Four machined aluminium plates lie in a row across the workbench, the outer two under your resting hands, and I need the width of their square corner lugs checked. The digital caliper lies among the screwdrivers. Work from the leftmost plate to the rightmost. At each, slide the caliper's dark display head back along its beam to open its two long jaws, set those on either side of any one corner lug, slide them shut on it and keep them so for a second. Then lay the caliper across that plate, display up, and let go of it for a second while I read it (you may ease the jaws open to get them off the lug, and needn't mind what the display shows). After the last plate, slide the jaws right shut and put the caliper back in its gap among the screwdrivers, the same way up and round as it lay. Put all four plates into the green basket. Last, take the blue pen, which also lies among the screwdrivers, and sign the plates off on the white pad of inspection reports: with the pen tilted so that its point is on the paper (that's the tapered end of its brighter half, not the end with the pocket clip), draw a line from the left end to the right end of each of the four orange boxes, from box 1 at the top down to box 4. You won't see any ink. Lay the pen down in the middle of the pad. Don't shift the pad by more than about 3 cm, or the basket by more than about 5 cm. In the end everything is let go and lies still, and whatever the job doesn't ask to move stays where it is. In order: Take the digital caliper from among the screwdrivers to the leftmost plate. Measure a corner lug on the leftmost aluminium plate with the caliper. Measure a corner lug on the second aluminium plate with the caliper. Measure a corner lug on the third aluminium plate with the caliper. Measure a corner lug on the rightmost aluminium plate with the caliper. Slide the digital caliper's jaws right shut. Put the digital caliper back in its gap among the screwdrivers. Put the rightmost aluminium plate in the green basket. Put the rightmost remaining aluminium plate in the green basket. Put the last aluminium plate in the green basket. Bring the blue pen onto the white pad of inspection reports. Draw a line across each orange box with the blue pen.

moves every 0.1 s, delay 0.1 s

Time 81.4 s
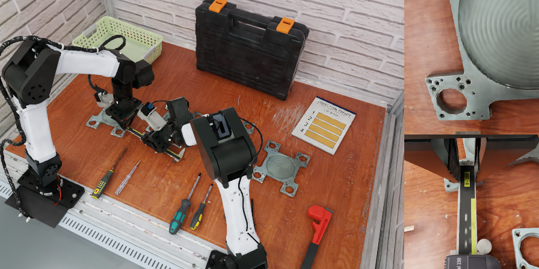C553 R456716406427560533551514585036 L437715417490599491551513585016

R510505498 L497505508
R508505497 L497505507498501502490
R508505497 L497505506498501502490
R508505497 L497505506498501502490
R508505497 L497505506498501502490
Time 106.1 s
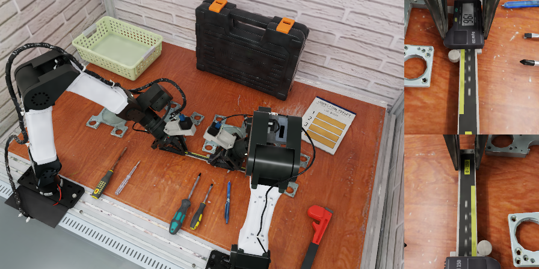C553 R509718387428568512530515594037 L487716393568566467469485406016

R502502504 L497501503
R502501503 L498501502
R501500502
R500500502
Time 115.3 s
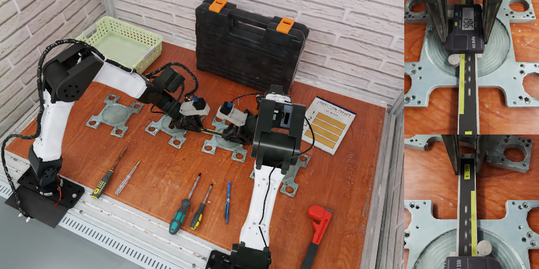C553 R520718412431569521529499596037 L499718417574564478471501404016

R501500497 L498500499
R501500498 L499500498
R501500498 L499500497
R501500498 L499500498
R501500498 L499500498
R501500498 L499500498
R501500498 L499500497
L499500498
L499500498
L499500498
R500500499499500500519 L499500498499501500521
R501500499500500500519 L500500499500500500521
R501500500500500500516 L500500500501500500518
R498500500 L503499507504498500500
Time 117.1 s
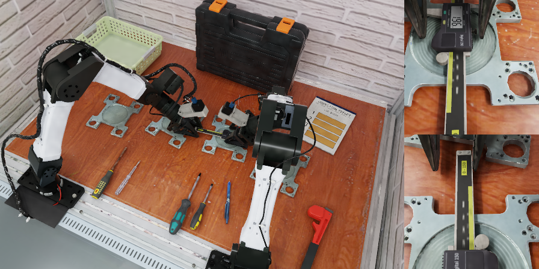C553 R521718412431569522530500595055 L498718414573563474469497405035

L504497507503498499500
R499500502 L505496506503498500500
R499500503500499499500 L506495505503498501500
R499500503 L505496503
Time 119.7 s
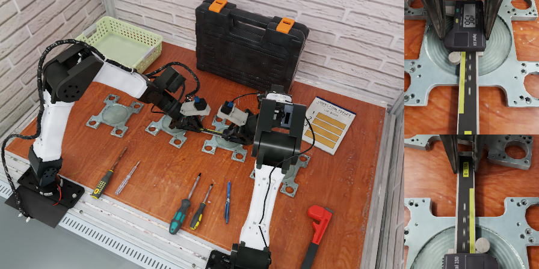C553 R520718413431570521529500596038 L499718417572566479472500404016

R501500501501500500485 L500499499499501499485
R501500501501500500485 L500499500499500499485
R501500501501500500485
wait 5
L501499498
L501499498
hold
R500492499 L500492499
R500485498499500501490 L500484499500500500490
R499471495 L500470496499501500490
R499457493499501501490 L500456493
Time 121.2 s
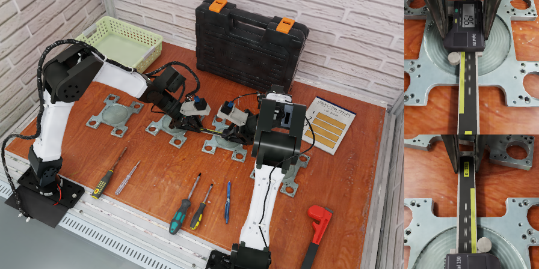C553 R520718412431569520529501596036 L499718417572566478472499404016

R499456481499503501490 L502455483499503500490
R500460469498505501490 L504459473498505500490
R499473456496507502490 L504472461496507502490
R499484450495508503490 L504482455495508503490
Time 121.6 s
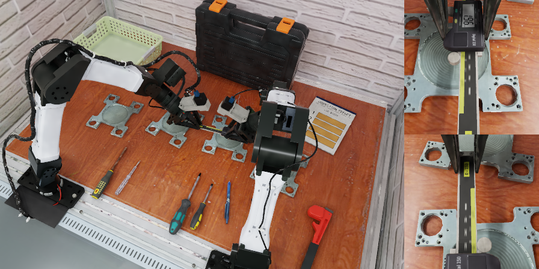C553 R520709406430569521532503595036 L499708411570567475469497405016

R497489448494508504490 L503486452495508504490
R497489449495508504490 L503487452495508504490
R497490450495508504490 L502488452495507504490
R496492449495508504490 L502490451495507504490
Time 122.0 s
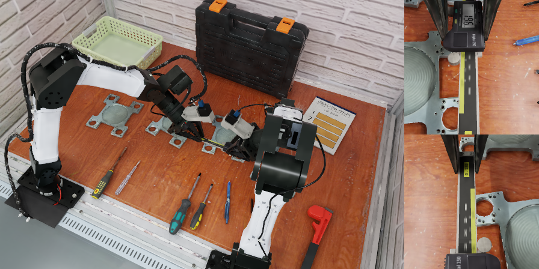C553 R520707389429567523540511591036 L500705396564568464460489409016

R496503455496507504490 L502501456496506503490
R497513461496506504490 L502512462497505503490
R498518477498503502490 L501517477498503502490
R500517491 L504518490
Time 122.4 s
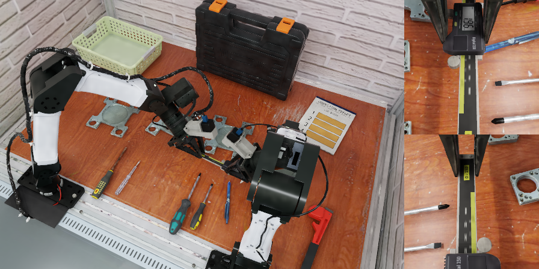C553 R519709374427564525546519587036 L500707382557569455454481413016

R503510500 L507512499501500497490
R503507502502500497490 L508508501502500497490
R503503502 L507505501501500497490
R502502501 L507504500
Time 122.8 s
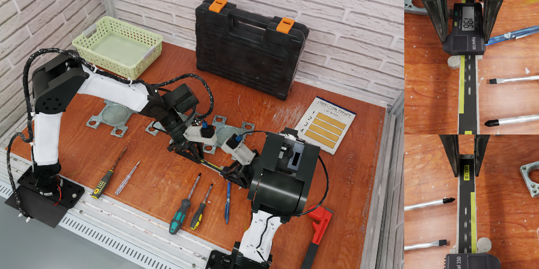C553 R518712372427564525546519587036 L499710381556569455454481413016

R502502501 L507503500
R502502500 L507503500
R502501500 L506502500
L504501500
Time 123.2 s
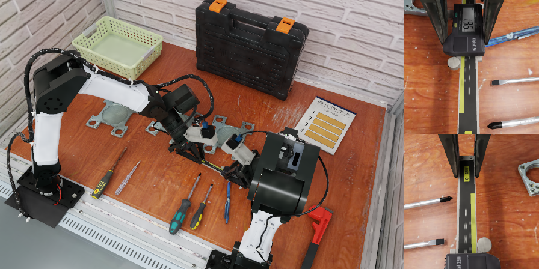C553 R519712372428565525547518587036 L500710381557569455454482413016

L502500499
hold
hold
hold
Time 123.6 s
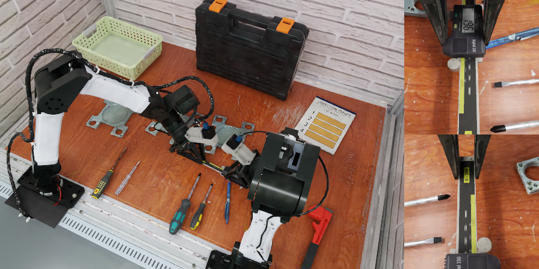C553 R519713373429565526547517587036 L501711381558568455453483413016

hold
R499504500 L501505500
R500510501 L501510501
R500514501 L500515501
R500516501 L499517501
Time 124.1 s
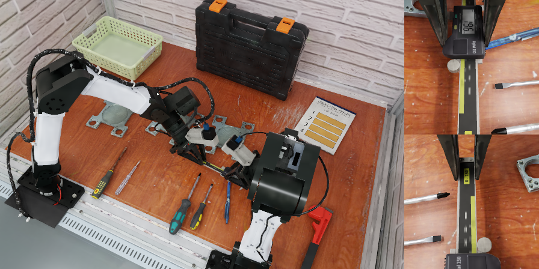C553 R519714372429565526547517587036 L501712381558568455453483413016

R502512502 L498512503
R505508502 L497507506500500501490
R507504503 L497503509
R509503504 L496502511
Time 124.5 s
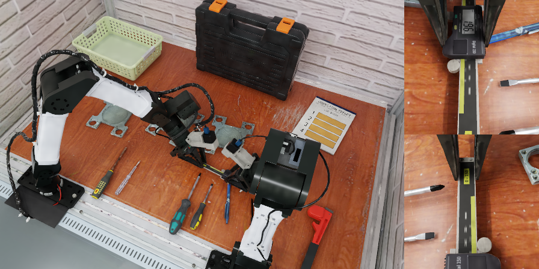C553 R520717372429565525547517587036 L502716380558568455454482413016

R510501505 L496500511
R511500507 L495499513
R508500505 L495499511
R506500504 L494499509
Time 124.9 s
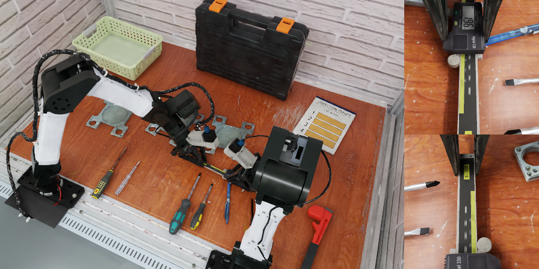C553 R521718373428565525546517587036 L502716382558568456454483413016

R505499502 L494499506
R504499502 L495499506
R504499502 L494499506
R504500502 L495500505
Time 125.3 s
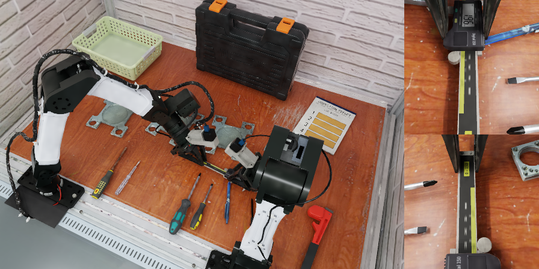C553 R522717374428565526546516587036 L502716383558568456454483413016

R503500501 L495500503
R502501499 L497501500
L498501498
L499501498
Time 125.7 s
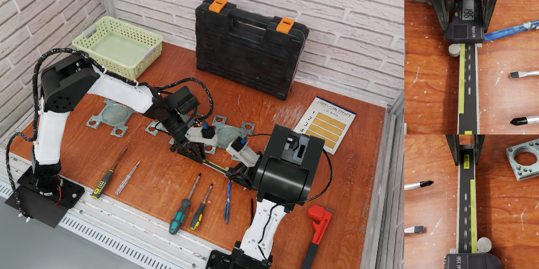C553 R523717374428564526547517587036 L501715384558568455454482413016

L499501498
L499502498
L499501498
L499501498
L499501499
L499501499
L499501499
L499501498
L499501499
R502500499 L498501499
R503500499 L497501500
R505501498 L495501501
R505502497 L493502503
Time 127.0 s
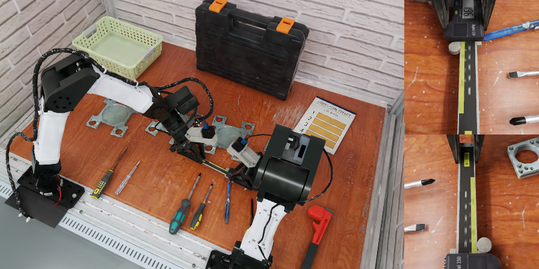C553 R523717374428564526547518587036 L501715384557568455453482413016

R504502498 L493503502
R502502498 L493502501
R501501499 L494502500
L495502500
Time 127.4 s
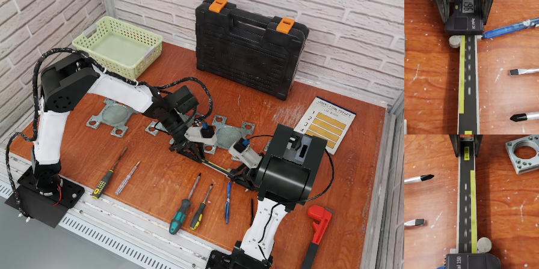C553 R524718373428564526547517587036 L500715385557568455453482413016

L495501500
L495501500
L495501500
L496501500
L496500500
L496500500
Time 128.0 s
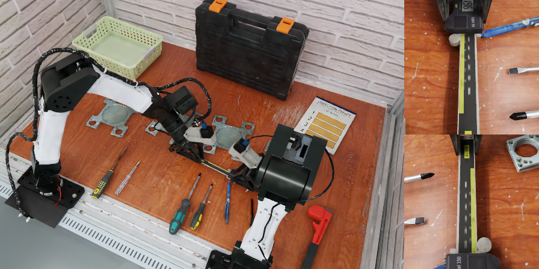C553 R524718373428565525547518587036 L500716385558568455453482414016

L496500500
L496500500
L496500500
L497500500
L497500500
L497500501
L497500501
L497500501
L498500501
L498500501
L498499501
L498500501
L498500501
L498500501
L498500501
L498500501
L498500501
hold
L498500501
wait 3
R498500502 L503500498501500500490
R495499504 L508500495
R493499505 L510500494
R492499506 L512500494
R493499506 L511500496
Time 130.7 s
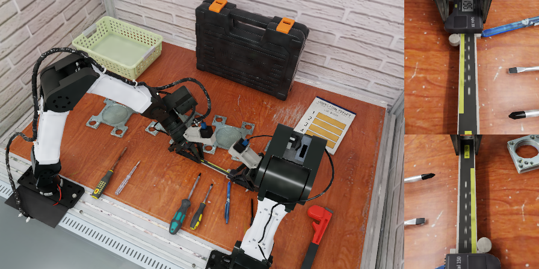C553 R524718373428565525546517587036 L500716385558568455453482413016

R493499505 L511500495
R494494505501500499490 L511496495501499499490
R494489505502501498490 L511491495502499498490
R496481504504501497490 L512483495504499496490
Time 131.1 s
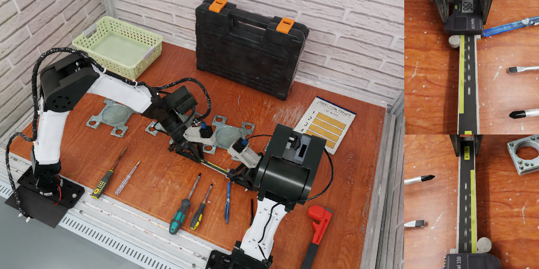C553 R524718374428565525546517587036 L499716385558568455453482413016

R497473504505501495490 L513476496505499495490
R508472505506502494490 L524475497506500494490
R519475507506503494490 L536478499506501494490
R531484509506503495490 L547486502506501494490
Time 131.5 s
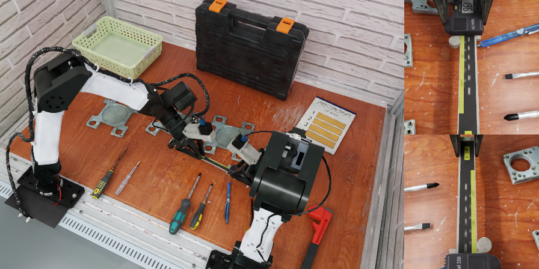C553 R525712374431567528547512587036 L501710385560567457452487413016

R537492509505503495490 L555493503505502494490
R538499507503504496490 L557501501503502495490
R537504507501503497490 L555505500501502497490
R535504507501503498490 L553505500501502497490
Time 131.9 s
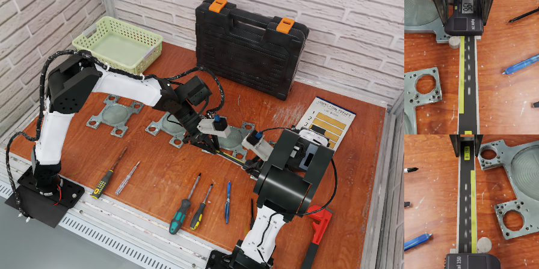C553 R536709376435568534551505586036 L513708388561567459449494414016

R534503507501503498490 L552504500501502497490
R532502506501503498490 L549503498501502497490
R530502505501502498490 L547503497501501497490
R527503505501502498490 L545503497500501497490
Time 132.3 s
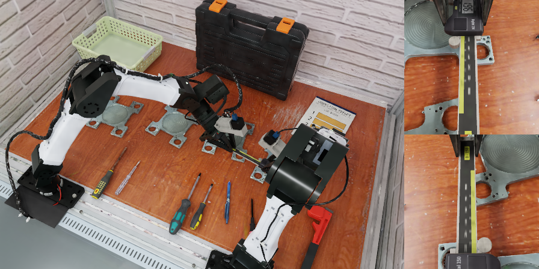C553 R548710378438568538554502584036 L525709391561567458445497416016

R526503505501502498490 L543504497500501497490
R523503505501502498490 L540503496500501497490
R520502505 L537503495500500497490
R515502504500501498490 L532503494
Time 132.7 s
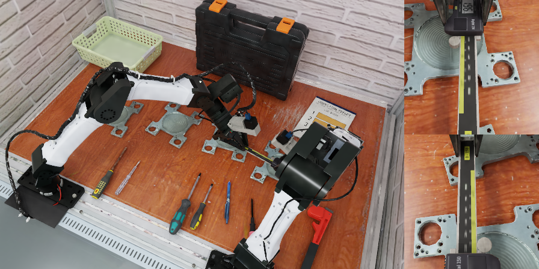C553 R557711380440569541556500583037 L534710393561567457443499418016

R512502503 L528502494499500497490
R506502502 L522502492
R502502502 L519502492
R500502502 L516502491
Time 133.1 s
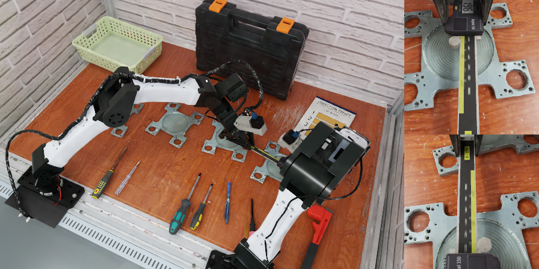C553 R561711380441569542557499582037 L538710394561567457442500418016

R500501502 L516502491
R500501502 L516502492
R500501503 L516502491
R499501502 L514502492
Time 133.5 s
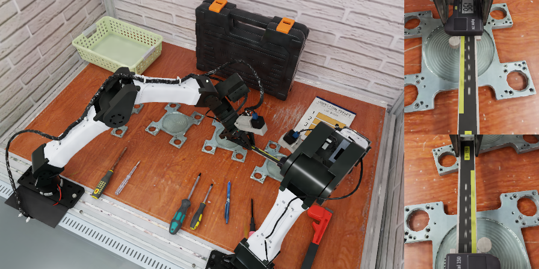C553 R562711380441569542557499582037 L539710394561566457442500419016

R498501502 L511501493
R498500502 L508499495
R498500503 L505498498
R497499503 L503498500
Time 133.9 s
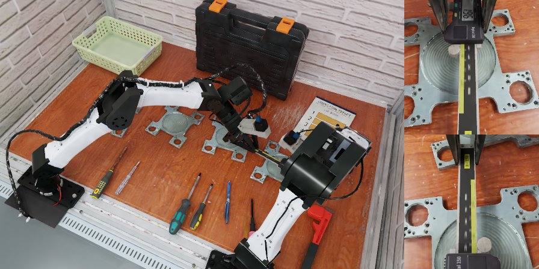C553 R562712380442570541557499582037 L542711392562565456442500418016

R498499503 L502497501
R499499503 L502497502
R500499502 L502497502
R500499502 L502497502
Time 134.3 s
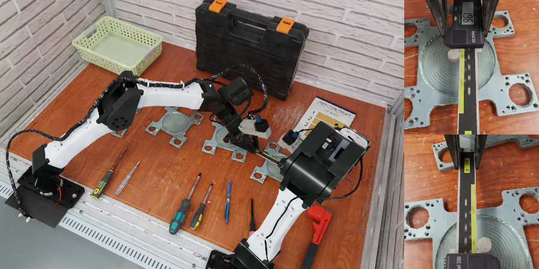C553 R562712380442570541557500582037 L542711391562565456442500418016

R500499502 L501497502
R500499502 L501497502
L501498502
L501497501
L501497501
R501504500 L501503501
R502509499500501500490 L501507501
R502513499 L500513501
R501518498 L499517501
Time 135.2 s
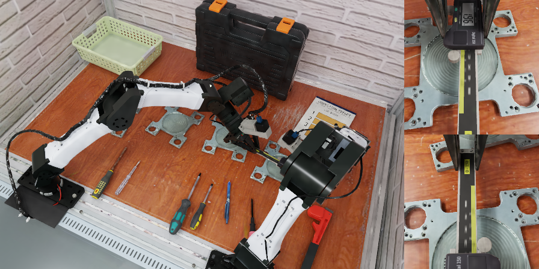C553 R562712381442570541557498582037 L543712392563565457443501418016

R500519497 L498519500
R499520496 L497519499
R499515496 L497514499
R499510496 L497510499
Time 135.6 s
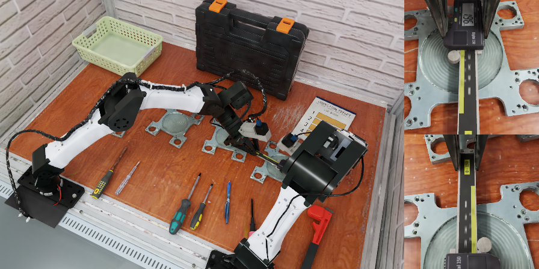C553 R562716381442570542557498582037 L543716392563565458443502418016

R499507496 L497506499
R499506495 L497505499
R499506495 L497506499
R499506495 L497505499
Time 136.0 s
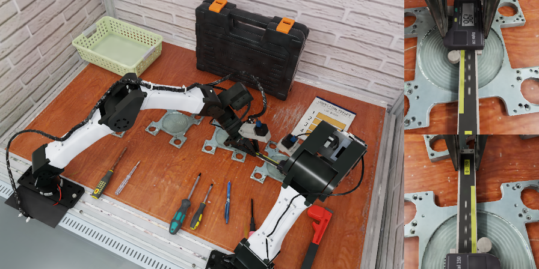C553 R562717381442570542557497582037 L543717392563565458443502418016

R499505496 L497505499
R500503496 L497503499
R500502496 L497501499
R500501497 L498500500
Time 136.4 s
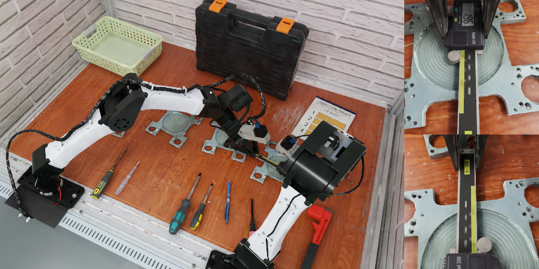C553 R562718381443570542557497582037 L543718392563565458443502418016

R499500497 L498500500
R499500498 L498500500
R498500498 L498500500
R498500498 L498500500
R499500498 L498500500
R499500498
R499500498
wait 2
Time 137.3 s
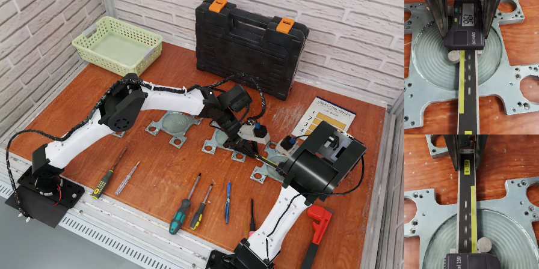C553 R562718380442570541557499582036 L542718391563565457443501418016

hold
hold
hold
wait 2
R500500501500500500520 L500499500501500500521
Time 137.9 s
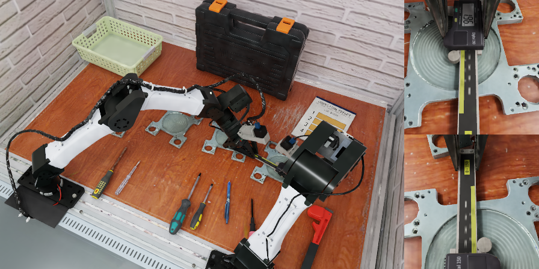C553 R561718380442570541557499582036 L542718391562565456443500418016

R500500501500500500520 L500499500501500500521
R500500501500500500515 L500500501501500500518
R500500499 L500503507504497501500
L500504508505497502500
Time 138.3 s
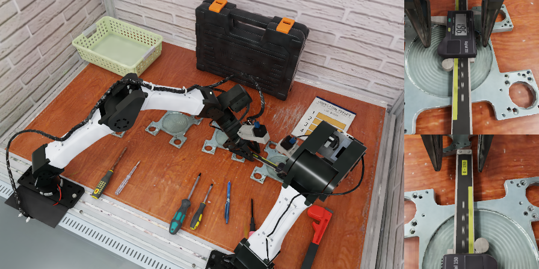C553 R562718380442570541557499582055 L542717389562562452441498420035

L500504507505497502500
L500504507504497502500
L499503505503498502500
R499500499501499501500 L500502503
